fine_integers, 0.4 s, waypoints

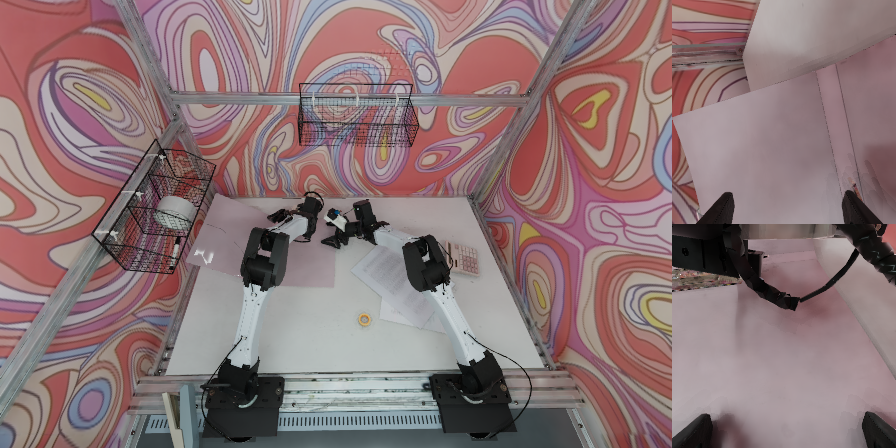R 537 91 18, 20 88 -42, 98 -22 0, 88. L 551 293 57, 43 79 -44, -23 -38 -90, 64. Camera -115 72 873, 63 -2 -78, -2 -100 1
53677,9148,1776,-17170,-13736,-10902,8785,55076,29295,5656,-19710,5268,-3038,6366

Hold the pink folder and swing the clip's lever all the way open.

53585,8619,333,-17923,-13557,-10434,8804,56031,29362,5048,-19911,5301,-3215,6435
